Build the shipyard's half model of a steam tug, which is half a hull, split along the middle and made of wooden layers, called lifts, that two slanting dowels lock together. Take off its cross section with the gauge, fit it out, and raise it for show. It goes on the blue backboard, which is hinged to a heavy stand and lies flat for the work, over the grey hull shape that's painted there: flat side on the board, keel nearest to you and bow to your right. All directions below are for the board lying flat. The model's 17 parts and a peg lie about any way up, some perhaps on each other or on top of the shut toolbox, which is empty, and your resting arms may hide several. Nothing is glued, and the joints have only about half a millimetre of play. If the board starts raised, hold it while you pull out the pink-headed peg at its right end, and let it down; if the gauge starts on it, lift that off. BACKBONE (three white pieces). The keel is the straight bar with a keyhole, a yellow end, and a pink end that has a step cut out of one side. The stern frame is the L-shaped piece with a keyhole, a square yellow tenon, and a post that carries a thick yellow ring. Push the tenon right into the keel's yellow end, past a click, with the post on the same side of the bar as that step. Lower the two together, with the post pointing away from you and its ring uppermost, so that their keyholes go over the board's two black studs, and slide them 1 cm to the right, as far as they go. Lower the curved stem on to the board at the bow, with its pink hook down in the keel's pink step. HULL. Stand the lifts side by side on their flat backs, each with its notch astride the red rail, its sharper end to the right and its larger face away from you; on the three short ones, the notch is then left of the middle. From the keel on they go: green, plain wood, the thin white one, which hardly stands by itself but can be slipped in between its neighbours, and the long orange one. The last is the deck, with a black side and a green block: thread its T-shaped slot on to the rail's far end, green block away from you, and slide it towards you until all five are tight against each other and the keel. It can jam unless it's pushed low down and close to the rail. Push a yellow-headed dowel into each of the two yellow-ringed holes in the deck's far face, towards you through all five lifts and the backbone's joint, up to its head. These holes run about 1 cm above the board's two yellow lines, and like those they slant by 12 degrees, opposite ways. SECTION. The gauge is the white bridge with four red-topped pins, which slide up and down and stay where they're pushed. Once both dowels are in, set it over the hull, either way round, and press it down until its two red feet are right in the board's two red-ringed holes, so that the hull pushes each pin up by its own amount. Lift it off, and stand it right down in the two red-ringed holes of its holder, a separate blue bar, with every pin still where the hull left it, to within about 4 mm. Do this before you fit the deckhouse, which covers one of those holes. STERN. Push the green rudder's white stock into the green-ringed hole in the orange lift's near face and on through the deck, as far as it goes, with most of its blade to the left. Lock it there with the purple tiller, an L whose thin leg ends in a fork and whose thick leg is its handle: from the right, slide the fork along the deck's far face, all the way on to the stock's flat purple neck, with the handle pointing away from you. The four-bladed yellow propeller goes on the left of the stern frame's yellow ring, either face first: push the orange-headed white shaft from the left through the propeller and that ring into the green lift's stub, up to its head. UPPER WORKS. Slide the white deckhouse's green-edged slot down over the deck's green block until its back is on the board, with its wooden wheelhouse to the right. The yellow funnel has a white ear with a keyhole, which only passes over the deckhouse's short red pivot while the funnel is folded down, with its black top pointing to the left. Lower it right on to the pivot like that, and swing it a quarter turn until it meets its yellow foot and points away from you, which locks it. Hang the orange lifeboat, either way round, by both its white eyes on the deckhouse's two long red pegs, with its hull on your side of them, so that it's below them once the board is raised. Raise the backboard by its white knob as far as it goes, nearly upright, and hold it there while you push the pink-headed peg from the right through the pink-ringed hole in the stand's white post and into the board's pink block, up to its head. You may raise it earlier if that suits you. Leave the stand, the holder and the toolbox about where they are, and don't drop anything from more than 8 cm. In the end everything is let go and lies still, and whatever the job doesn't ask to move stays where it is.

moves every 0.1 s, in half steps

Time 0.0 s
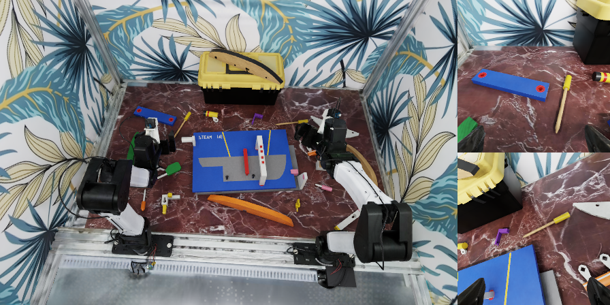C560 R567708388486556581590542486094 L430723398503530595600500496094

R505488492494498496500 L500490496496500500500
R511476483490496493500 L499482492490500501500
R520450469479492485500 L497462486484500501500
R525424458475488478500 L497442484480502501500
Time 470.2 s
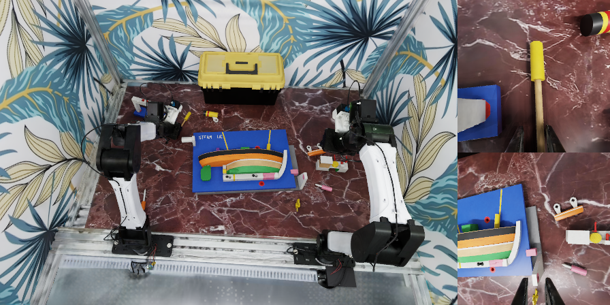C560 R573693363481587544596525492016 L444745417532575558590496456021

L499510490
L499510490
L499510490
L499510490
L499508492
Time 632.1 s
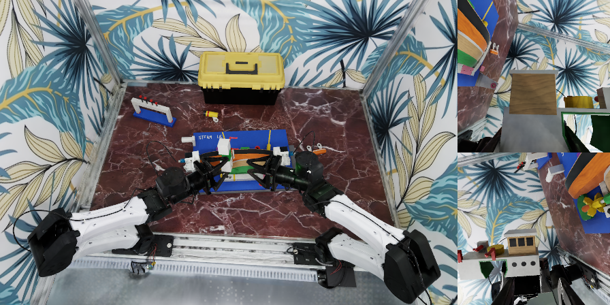C560 R510694345410522539509595469040 L496692345582509556493404526052

R501488510506506506500 L500518494
R501490508506504506500 L498518494
R500492506504502504500 L500516496
R500494502 L500508498
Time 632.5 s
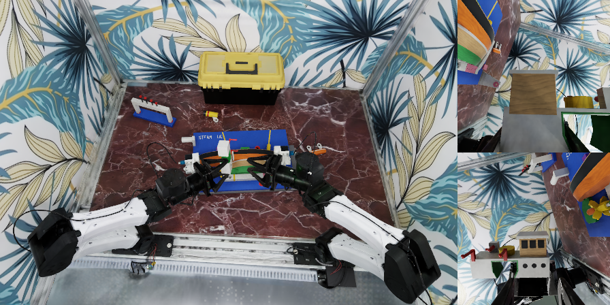C560 R511693346411519541507595471040 L496694344583510555493404528052

hold
hold
hold
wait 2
R481504509500500498500
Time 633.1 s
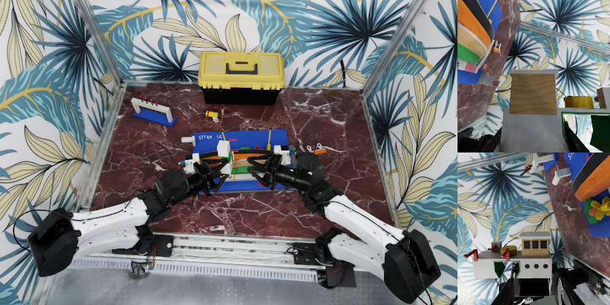C560 R510693346411518541506596471040 L496694344583510555493404528052

R461508519502500496500
R463506518
R463490524
R468474526510502501500
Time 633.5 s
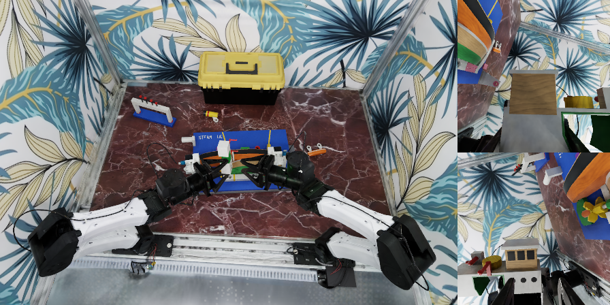C560 R505697348411523540510594468040 L496694344583510555493404528052

R469474524510502501500
R471480520508502501500
R477486518506502502500
R475486518506502502500
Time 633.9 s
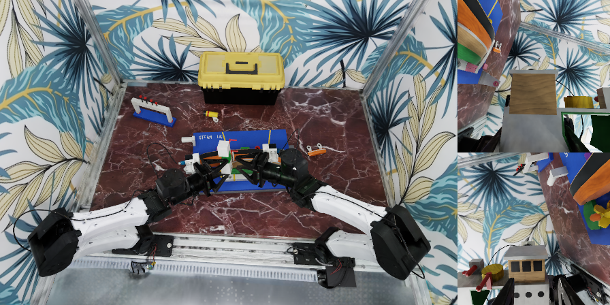C560 R501697350411523540510595469040 L496694344583510555493404528052

R481484515506500502500
R483482513506500504500
R481482513506500504500
R479486513
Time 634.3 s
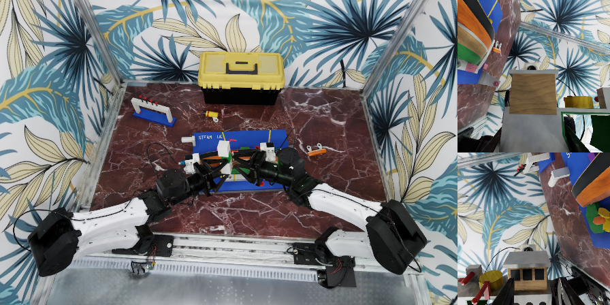C560 R500697351411522541510595470040 L496694344583510555493404528052

R477486514
R483484511
R487482509 L502498498
R488482507 L504498496
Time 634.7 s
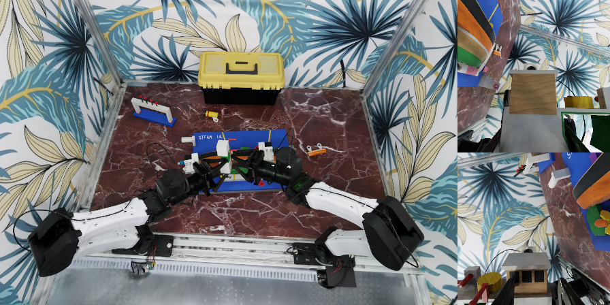C560 R498698352412522541510595470040 L495694345582510557492404528052

R488482505 L504498494
R488482505 L504498494
R488482505 L504498496
R490482505 L506498494
R492484503 L505498492
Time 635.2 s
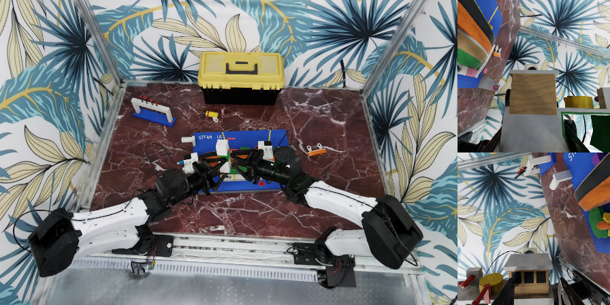C560 R498697353412522542510595471040 L495694346581510558492404528052

R494486500 L507498492
R494488498 L507500492
R494490498 L507500490
R496490496502498502461 L507500490
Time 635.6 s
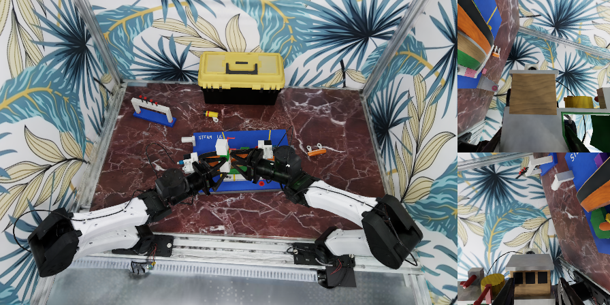C560 R498696353412521543509595471029 L495694346581510558492404528052

R496492496502498502461 L507500490500506502490
R496500494500496500483 L507498492
R497502492 L506496494
R497502492 L506496494
R497504492 L506496494
R497502492 L506496494
R497502492 L506496494
R498502494 L506496494
R497502492 L506496494
R497502492 L506496494
R498502494 L506496494
R497502492 L506496494
R498502494 L506496494
R515498485500496500540 L506496494
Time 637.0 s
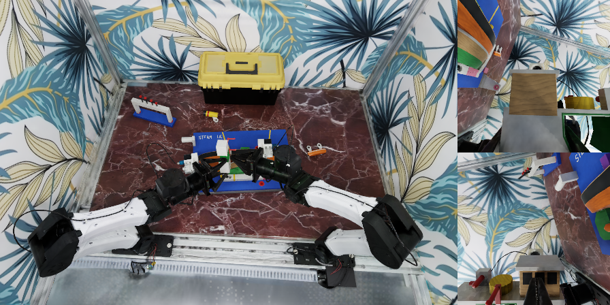C560 R498696354412521543509596472007 L495695345581511557493404528052

R533496478500496500540 L506496494
R531494478500496500529 L506498494
R538498475
R541508481 L493504512498492502490
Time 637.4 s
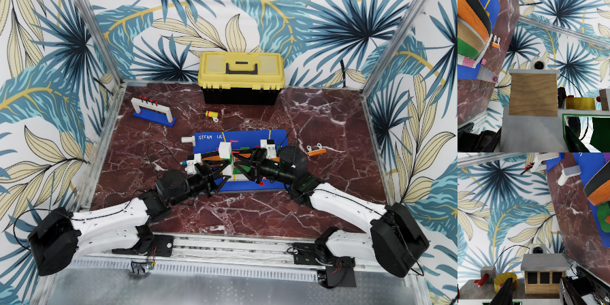C560 R500692351411519541508596473043 L497693342585509552493404528052

R547510481 L491508515498490504490
R539512487 L489508519498488504490
R533516490498504494500 L489508517498488504490
R532520492498504494500 L489508515498490502490
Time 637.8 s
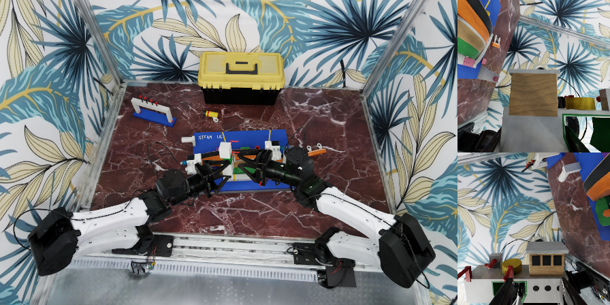C560 R503690348410518540507596473043 L497694343585510552494404528052

R534520492498504494500 L491508513498492502490
R536524492497504492500 L495500508
R535534490493502490500 L496494506
R533540490491502491500 L498492504
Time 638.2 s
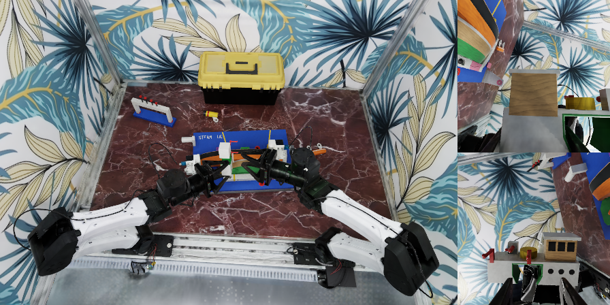C560 R506687347410515541505597476043 L497695343583512554495405529052

R530542492491502491500 L498492502
R524542492491502491500 L498492502
R520542495491504489500 L498492502
R518540497493504490500 L500492502
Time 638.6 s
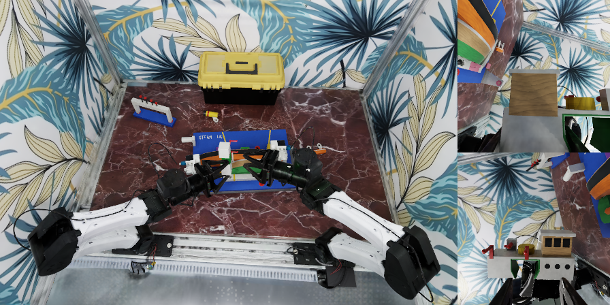C560 R507688347410516540506597475043 L496695344583512554494404529052

R518540497493504490500 L500494500
R518540501493506490500
R514532499493504492500
R510520501496502494500
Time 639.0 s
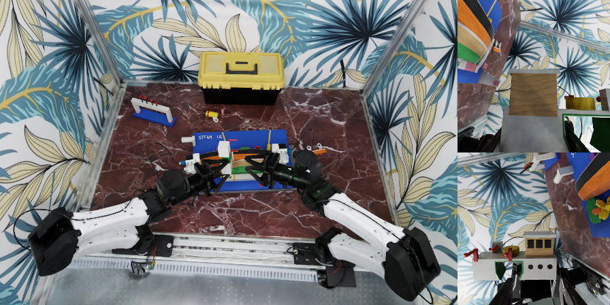C560 R509692346411520540509596473043 L496694344583510555493404528052

R506510502
R502504500
hold
hold
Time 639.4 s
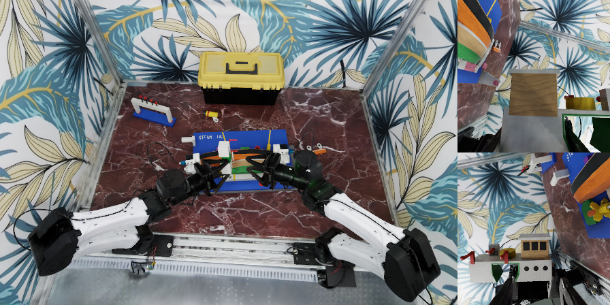C560 R510693346411521541510595472043 L496694344583510555493404528052

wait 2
R492500505
R485502509500498502500
R477504514502496504500
R471502514502492504500
R469494512504492506500
